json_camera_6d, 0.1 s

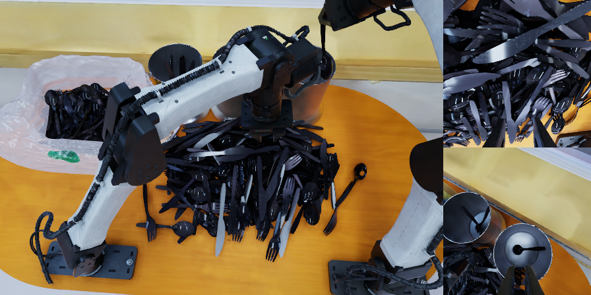R 205 -257 612, -29 -10 95, 89 -38 23, 10. L 102 -24 698, 14 52 85, 99 -3 -15, 27. Camera 711, -2 -49 -87
{"right": {"position": [0.205, -0.257, 0.612], "rotation": [-0.343, -0.919, -0.196, 0.894, -0.384, 0.233], "gripper": 0.010}, "left": {"position": [0.102, -0.024, 0.698], "rotation": [0.050, -0.856, 0.514, 0.989, -0.029, -0.146], "gripper": 0.027}}

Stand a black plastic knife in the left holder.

{"right": {"position": [0.199, -0.282, 0.608], "rotation": [-0.326, -0.900, -0.289, 0.898, -0.390, 0.205], "gripper": 0.000}, "left": {"position": [0.091, 0.001, 0.712], "rotation": [0.029, -0.799, 0.600, 0.999, -0.002, -0.051], "gripper": 0.027}}
